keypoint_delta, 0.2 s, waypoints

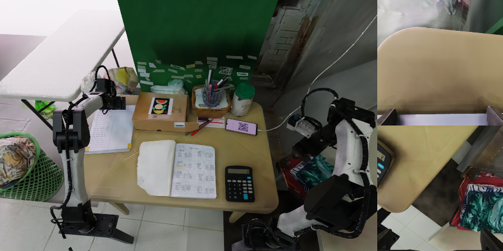R 426 670 348, -11 99 13, 80 1 59, 93. L -394 860 720, -3 83 55, 100 0 5, 89. Camera 877, 1 83 56, 100 -1 0

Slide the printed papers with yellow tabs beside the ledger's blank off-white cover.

R500500500496500497504500503 L502505474506512481497513480
